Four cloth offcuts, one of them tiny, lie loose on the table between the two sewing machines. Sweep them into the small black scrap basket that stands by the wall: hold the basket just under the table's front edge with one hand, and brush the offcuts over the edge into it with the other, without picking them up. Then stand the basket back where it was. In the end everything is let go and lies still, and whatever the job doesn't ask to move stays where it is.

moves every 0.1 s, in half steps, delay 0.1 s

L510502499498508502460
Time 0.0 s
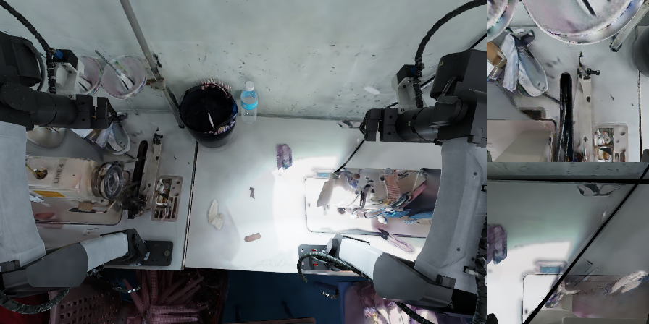C568 R581625322503589546600498498093 L416623330502587549600500496093

L520506498497516506460
L536510496495528511475
L548514495493538513500
L554520493489544515500
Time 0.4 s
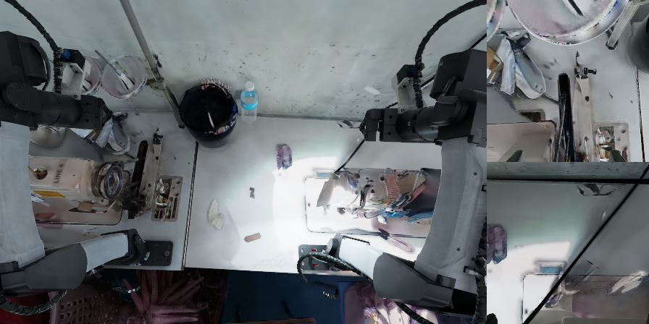C568 R581625322503589546600498498093 L420624331504587548599504486052

L551524491488546517500
L551528491486548519500
L551530491486548519500
L551530491486548519500
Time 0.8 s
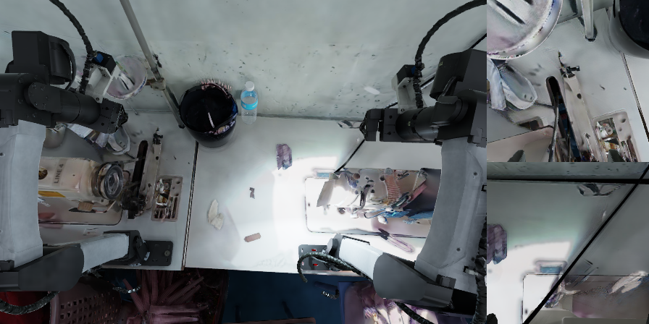C568 R581625322503589546600498498093 L429626331508589544592511462052

L549530491486548519500
L549530491486548519500
L548530493486548519500
L548528493486548519500
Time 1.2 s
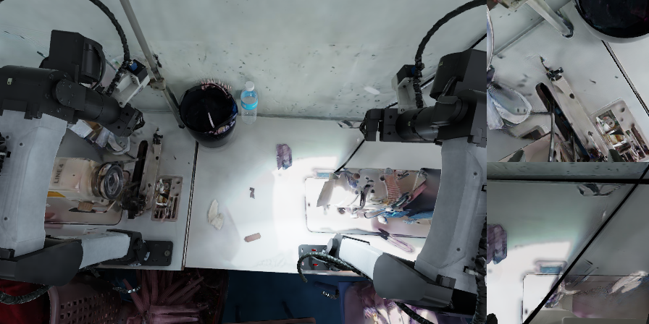C568 R581625322503589546600498498093 L438630331510592537579516440052

L548528495488548519500
L548524497490548519500
L548520499490550519500
L549520503490550519500
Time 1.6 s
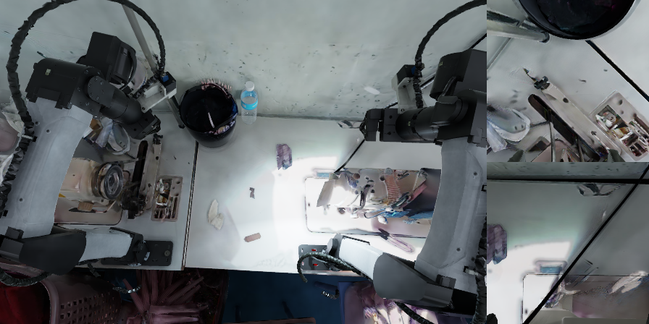C568 R581625322503589546600498498093 L447635332510595530560518422052

L547522503490550519500
L547526503490550519500
L545526504490550519500
L545526506490550519500
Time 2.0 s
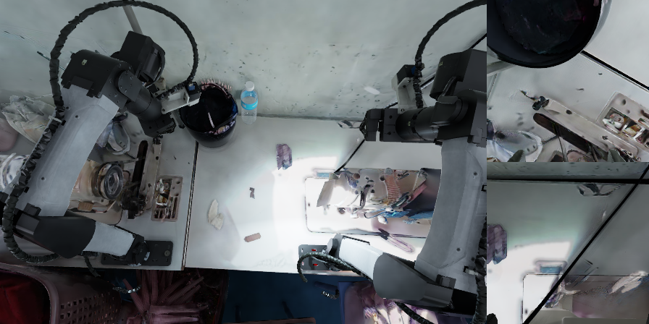C568 R581625322503589546600498498093 L455639335508597524538519409052

L545528508490550519500
L541528506490548519500
L534526503490542517500
L526520499489536515500
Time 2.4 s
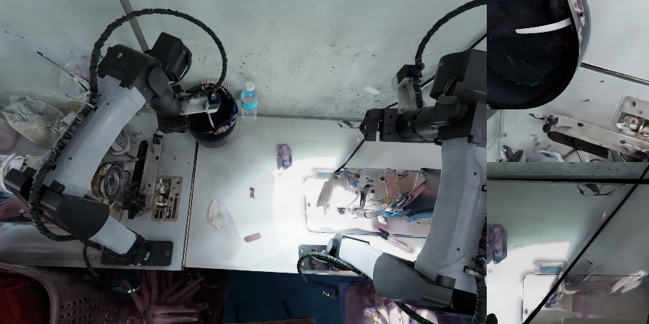C568 R581625322503589546600498498093 L463644338505598519514518403052

L514512495491524511500
L511508493491522509500
L509508491491520509500
L513510493491520509500
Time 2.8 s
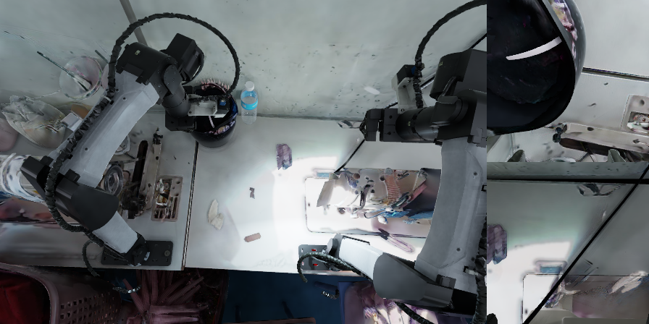C568 R581625322503589546600498498093 L466645339504598518503518402052

L513514493491518509500
L511514491491518509500
L511512491491516509500
L507508491491514509500
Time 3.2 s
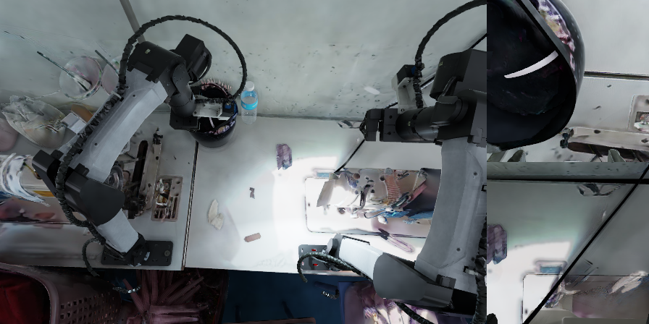C568 R581625322503589546600498498093 L468647340502599516495516402052

L503506490493510507500
L499504488492506505500
L496502484492504505500
L496502484492504505500
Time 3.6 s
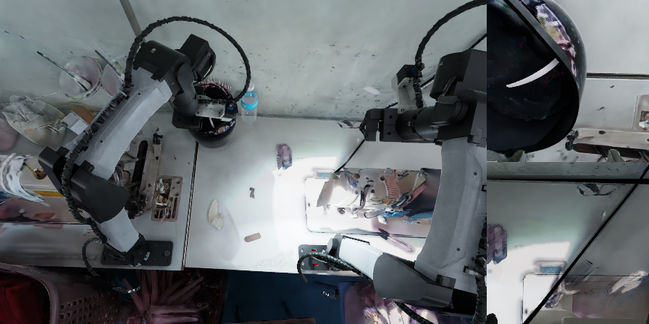C568 R581625322503589546600498498093 L469648341502599516492516402052

L496502484492504505500
L496502484492504505500
L498502484492504503500
L498502484492502503500
L498502484492502503500
L498502484492502503500
L498502484492502503500
L498502484492502503500
L498502484492502503500
L499502486492502503500
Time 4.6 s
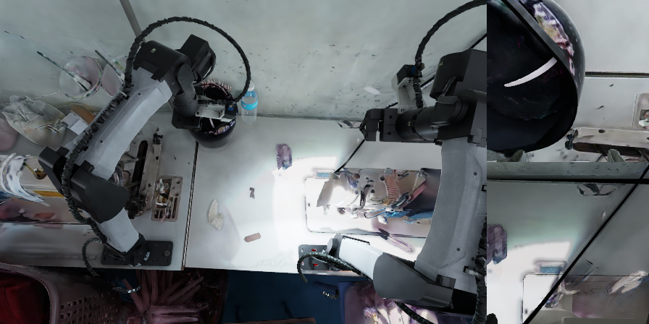C568 R581625322503589546600498498093 L469648340501599515491515402052

L499502492494502503500
L499502494
L502504496
L502502498
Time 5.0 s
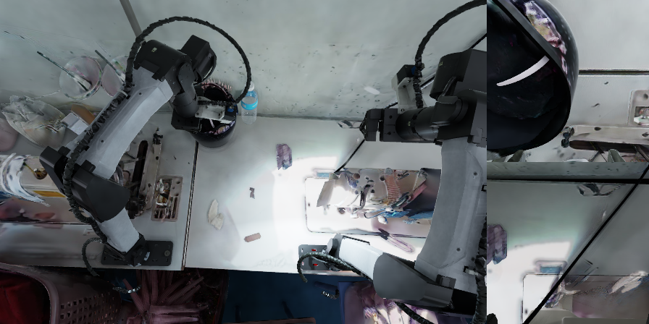C568 R581625322503589546600498498093 L469648339500599514490514401052

hold
hold
hold
hold
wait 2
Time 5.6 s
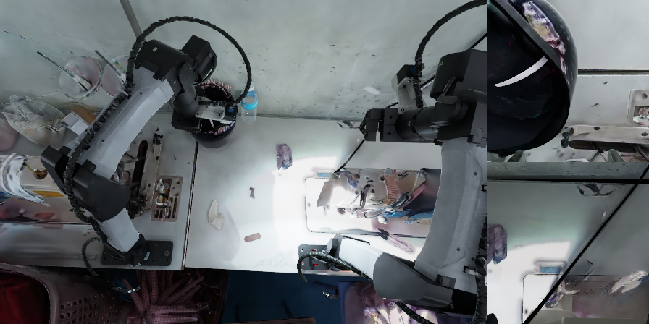C568 R581625322503589546600498498093 L469648339500599513490513401052

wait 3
L508530501
L515558507
L519578508
L517552512
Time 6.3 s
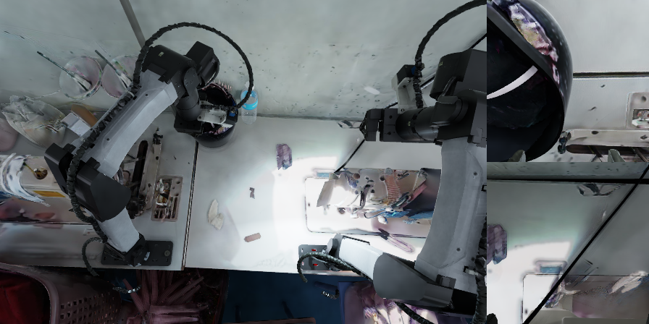C568 R581625322503589546600498498093 L470655338498600509488509401052

L514540519507498493500
L510538521507496493500
L506544516506496495500
L503538514506496495500
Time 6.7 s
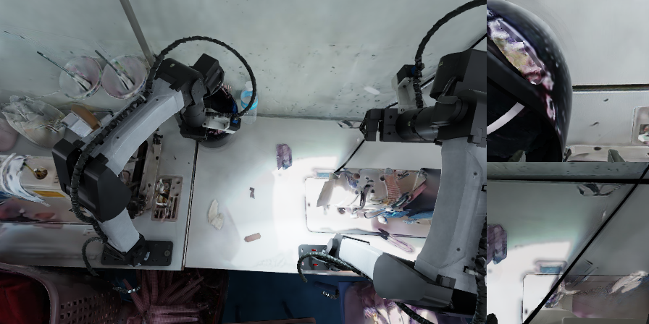C568 R581625322503589546600498498093 L471662339499599510488510401052

L503530514506496495500
L503524512506496495500
L503520512506498495500
L501520510
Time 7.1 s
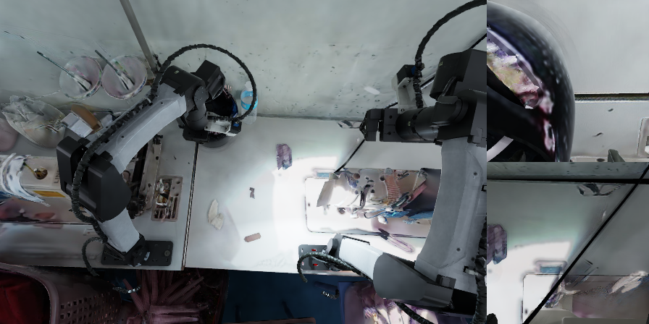C568 R581625322503589546600498498093 L472666340499599511488511401052

L499520508
L499522506
L499516506
L498510504
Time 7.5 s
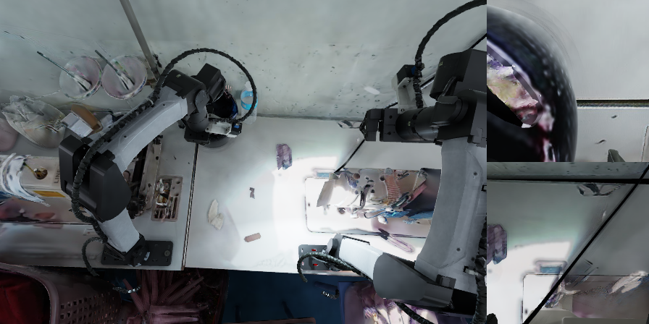C568 R581625322503589546600498498093 L472669340500599512488512401052

L498504504
L498506502
L498506502
L496506500
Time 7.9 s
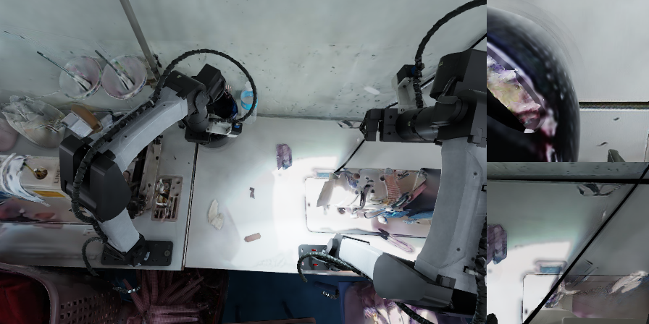C568 R581625322503589546600498498093 L472669341500599513488512402052

L496506500
L496506500
L496504500
L496504500
L496504500
L496504500
L496506500
L496504500
hold
L498498504
L498498502
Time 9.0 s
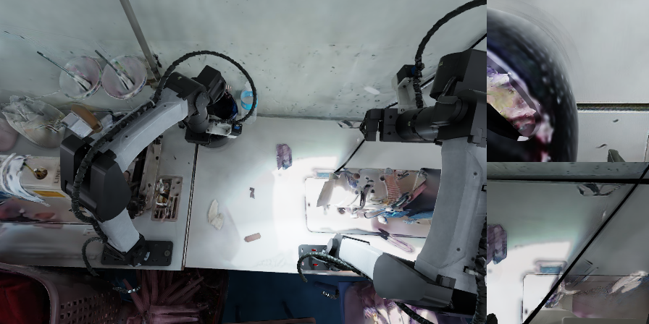C568 R581625322503589546600498498093 L472670341500599512488512401052

L498498502
L496498502
L496498502
L496498502
L496498502
L498498502
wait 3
L498498500500498500460
L498498500500498500460
L498498500500498500466
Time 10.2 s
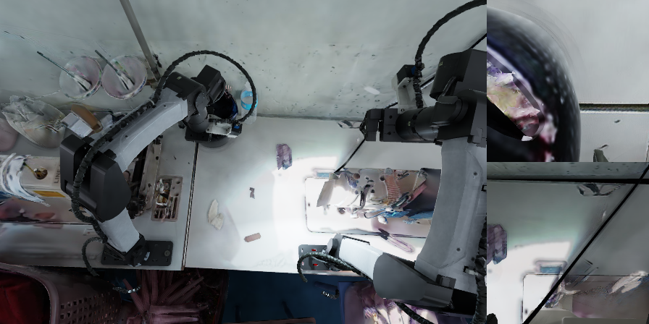C568 R581625322503589546600498498093 L472670341501599513488513402013

L498498498500498500487
L500498496500500500494
L500498498500500502495
L500496496500500502495
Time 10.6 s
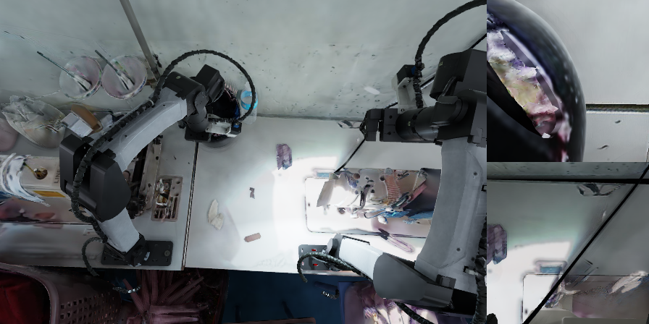C568 R581625322503589546600498498093 L472670341501599512489513401006

L500496498
L500498498
L500498498
L500496498
L500496498
L500496498
L500496498
L500496498
L498496498
L498496498
L496498498
L496498498
L496498498
L498498498
L498498498
L496498498
L496498498
L496498498
L496498498
L496498498
L496498500
L496498498
L498498498
hold
L498498498
R500500500500500500460 L497468494502500500495
R500500500500500500460 L497438488506500497495
R500500500500500500460 L499436488506500497495
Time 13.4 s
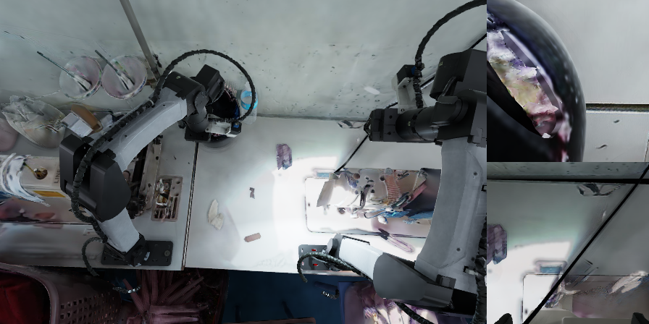C568 R581625322503589546600498498054 L471669340499600510490510401006

R500500500500500500460 L512422477513500493495
R500500500500500500465 L523412466519502488495
R500500500500500500484 L528406459523502486495
L531424447521500484495
